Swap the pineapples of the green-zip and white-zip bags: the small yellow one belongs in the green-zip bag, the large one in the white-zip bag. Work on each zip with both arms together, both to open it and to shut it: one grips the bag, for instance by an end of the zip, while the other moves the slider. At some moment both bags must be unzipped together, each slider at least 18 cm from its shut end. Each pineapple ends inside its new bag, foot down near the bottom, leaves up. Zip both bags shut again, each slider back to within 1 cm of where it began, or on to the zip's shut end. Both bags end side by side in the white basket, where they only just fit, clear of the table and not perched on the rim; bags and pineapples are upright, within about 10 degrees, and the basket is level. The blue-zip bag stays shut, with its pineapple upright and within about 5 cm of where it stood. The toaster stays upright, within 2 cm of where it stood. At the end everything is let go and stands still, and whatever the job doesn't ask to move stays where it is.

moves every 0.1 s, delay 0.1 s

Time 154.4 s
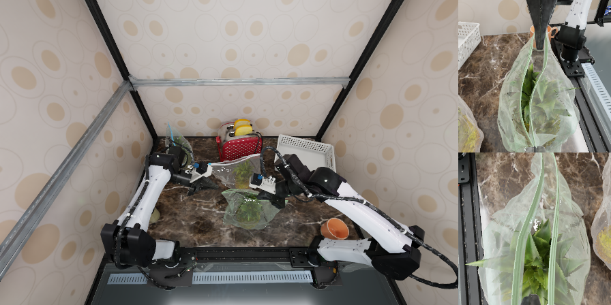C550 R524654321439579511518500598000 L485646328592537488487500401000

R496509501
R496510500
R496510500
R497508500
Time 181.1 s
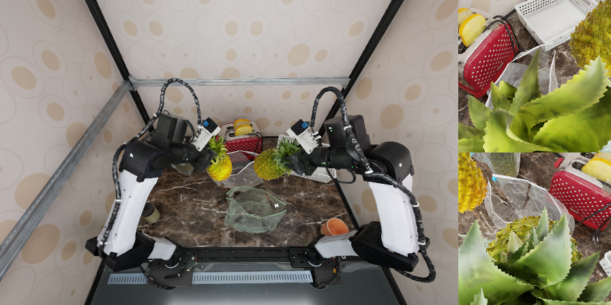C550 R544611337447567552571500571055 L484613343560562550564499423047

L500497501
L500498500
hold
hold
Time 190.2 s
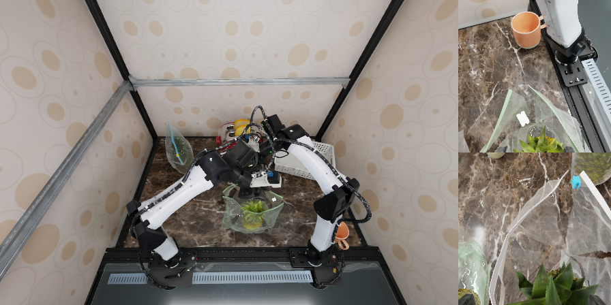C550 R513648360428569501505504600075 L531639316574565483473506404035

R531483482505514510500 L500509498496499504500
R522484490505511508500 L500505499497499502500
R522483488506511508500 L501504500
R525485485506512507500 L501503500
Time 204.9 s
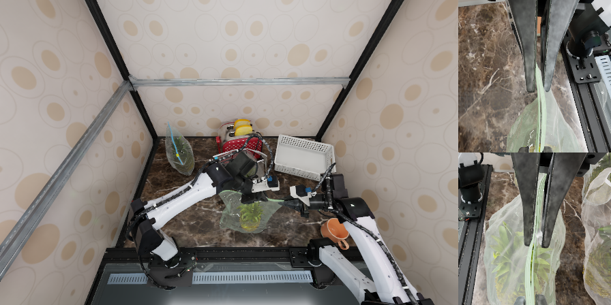C550 R544656317409537516513491599008 L531655321574566488484500401008

L456502505
L460502504
L457502504
L455502505
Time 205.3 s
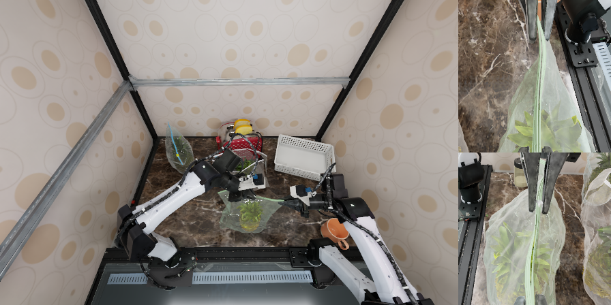C550 R544656318409537516513491599008 L521655323574566488484499401008

L460502504
L458502504
L457502504
L461502503
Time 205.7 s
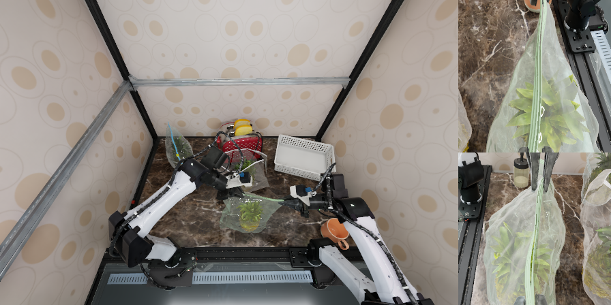C550 R544655318408537516513491599008 L508656325574566487484498401008

L464501502
L469501501
L471501501502502501500
L475500500
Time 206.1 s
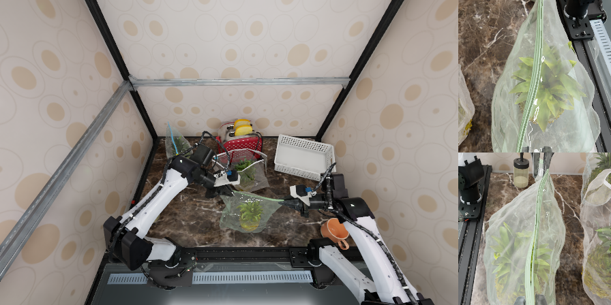C550 R544655318408537516514491599008 L499657327574566487485498401008

L479500499
L482499498
L484499498
L485499498
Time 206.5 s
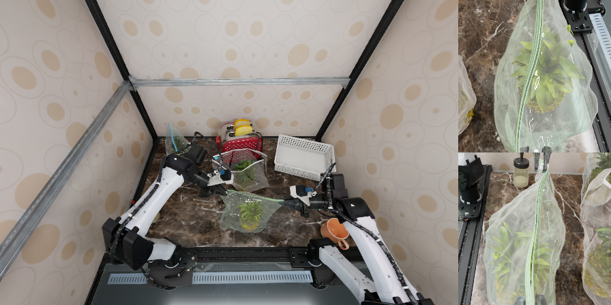C550 R544656318409537516514491599008 L493657328574567487484498401008

L486498498
L486498498
L488498498
L491497498
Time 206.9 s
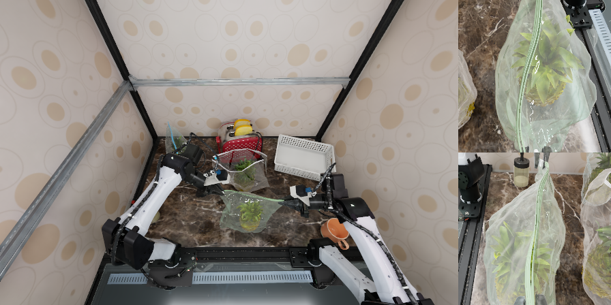C550 R544656318409537516513490599008 L490658328573567487484498401008

L494497497
L496497497
L496497497
L496497497
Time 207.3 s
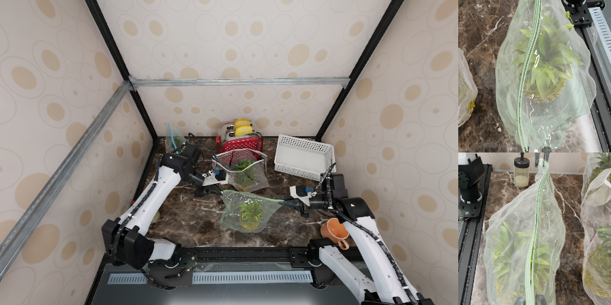C550 R544656318409537516513490599008 L489658328573567487484499401008

L497497497
L498497498
L499497498
L499497499
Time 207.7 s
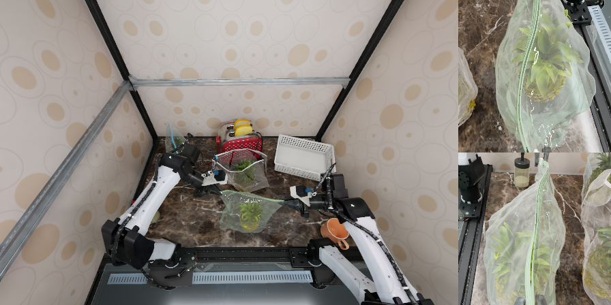C550 R544655317408537516513490599008 L488658328573567487483500401008

L500498499
hold
hold
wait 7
R500501501499501500540 L500499499500500499527
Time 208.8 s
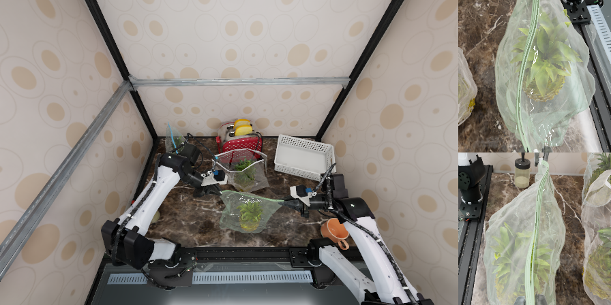C550 R544655317408537516513490599008 L488657328573567487483500401008

R500501501499501500540 L500499499500500500527
R500501501500501500530 L501500500500500500515
L501501501
L501503500
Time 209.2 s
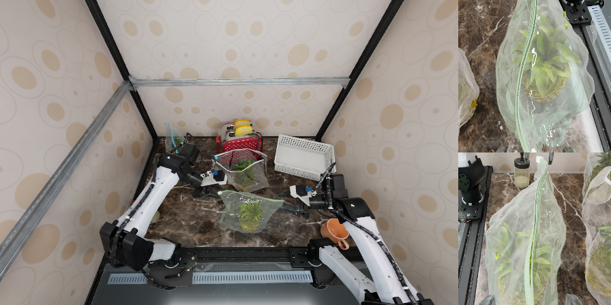C550 R544656317409537516514493599048 L488656328573567488483501401035

L501503500
L501502500
L500502501
R511480499498505501500 L491485503498494500500
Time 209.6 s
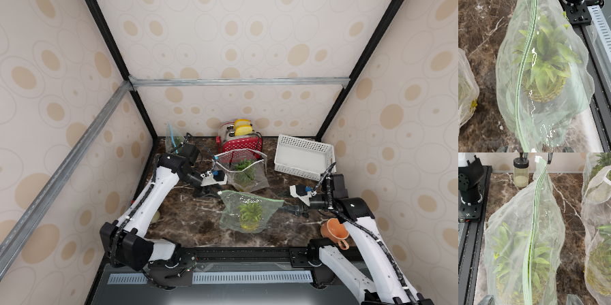C550 R544656318409537516514493599049 L488656328573567488483501401035

R523460497494510501500 L483468506498488500500
R525450506494510502540 L479463517499486498500
R519456510493504504540 L478470523498487497500
R507480503491498505521 L486487516495492498500
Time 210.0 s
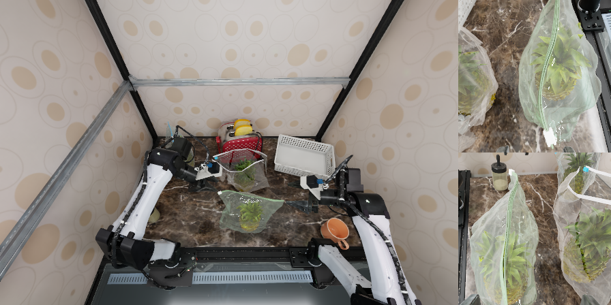C550 R551644322412538528527492596078 L483647332575566499494505400035

R500492511492495505500 L492499520494496497500
R496495520496493505500 L495502524495498495500
R494490531501492505500 L493501533498497493500
R495489524503493505500 L495499525500498494500
